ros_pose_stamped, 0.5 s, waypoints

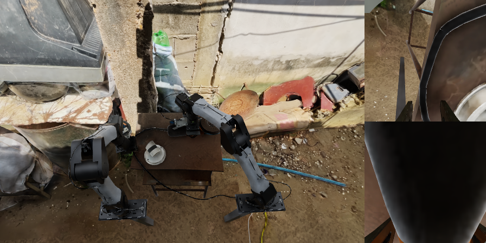R 382 -27 30, -2 -1 -100, 100 4 -2, 87. L 283 283 13, 3 -26 -97, 15 -95 26, 37. Camera -135 32 983, 51 -1 -86, -5 -100 -2
right_pose: {position: {x: 0.3816, y: -0.0272, z: 0.0303}, orientation: {x: -0.692, y: -0.722, z: 0.009, w: 0.002}}
right_gripper: {position: 0.0870}
left_pose: {position: {x: 0.2834, y: 0.2833, z: 0.0135}, orientation: {x: 0.989, y: 0.077, z: 0.003, w: 0.130}}
left_gripper: {position: 0.0372}

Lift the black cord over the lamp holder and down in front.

right_pose: {position: {x: 0.3828, y: -0.0296, z: 0.0305}, orientation: {x: -0.693, y: -0.721, z: 0.013, w: -0.005}}
right_gripper: {position: 0.0450}
left_pose: {position: {x: 0.2835, y: 0.2854, z: 0.0135}, orientation: {x: 0.989, y: 0.077, z: 0.004, w: 0.125}}
left_gripper: {position: 0.0000}
